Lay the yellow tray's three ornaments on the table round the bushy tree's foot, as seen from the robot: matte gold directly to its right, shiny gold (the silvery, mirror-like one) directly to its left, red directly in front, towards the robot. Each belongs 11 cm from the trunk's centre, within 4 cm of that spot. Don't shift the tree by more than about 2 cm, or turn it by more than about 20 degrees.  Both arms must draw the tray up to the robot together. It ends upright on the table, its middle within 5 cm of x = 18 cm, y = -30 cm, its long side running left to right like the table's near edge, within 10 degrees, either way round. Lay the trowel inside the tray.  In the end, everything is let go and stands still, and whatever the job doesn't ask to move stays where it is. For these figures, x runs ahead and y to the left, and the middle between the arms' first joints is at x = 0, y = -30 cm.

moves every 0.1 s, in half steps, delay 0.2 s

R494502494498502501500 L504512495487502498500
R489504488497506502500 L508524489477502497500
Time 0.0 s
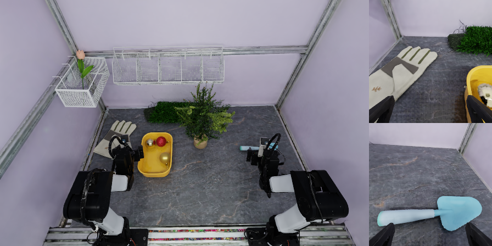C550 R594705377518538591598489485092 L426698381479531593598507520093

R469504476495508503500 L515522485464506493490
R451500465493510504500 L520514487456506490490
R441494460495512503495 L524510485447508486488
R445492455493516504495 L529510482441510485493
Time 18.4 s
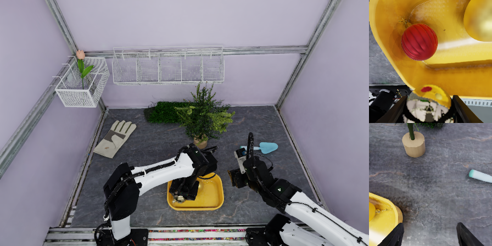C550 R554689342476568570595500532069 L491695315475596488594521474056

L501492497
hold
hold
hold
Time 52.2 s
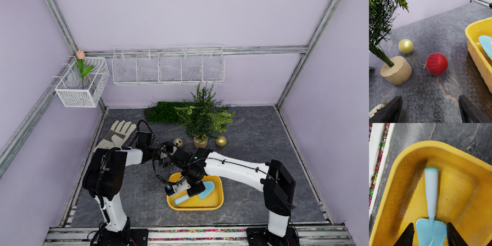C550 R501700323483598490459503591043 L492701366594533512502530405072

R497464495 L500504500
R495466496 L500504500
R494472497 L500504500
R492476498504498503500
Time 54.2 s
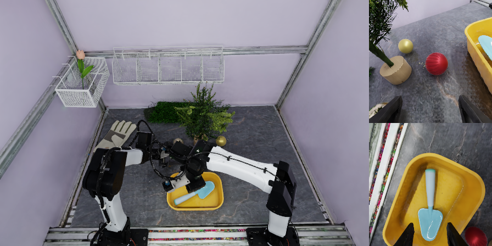C550 R500688323481598491459501591043 L492701366594533512502530404072

hold
hold
hold
hold
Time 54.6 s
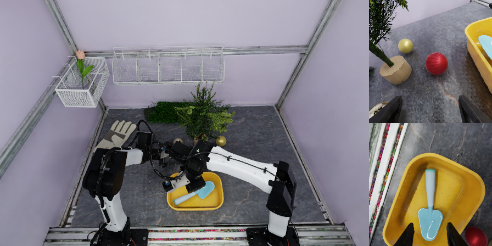C550 R500688323481598491459501591043 L492701366594533512502530405072

hold
hold
hold
hold
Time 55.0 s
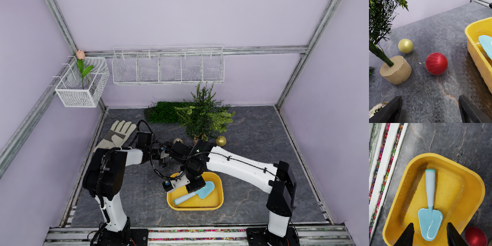C550 R500688323481598491459501591043 L492701366594533512502530405072

hold
hold
hold
hold
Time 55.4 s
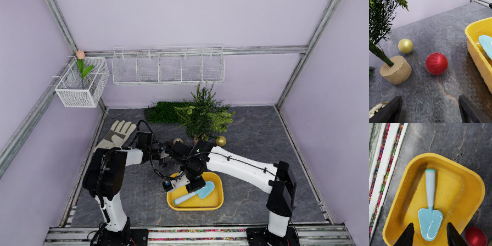C550 R500688323481598491459501591043 L492701366594533512502530405072

done
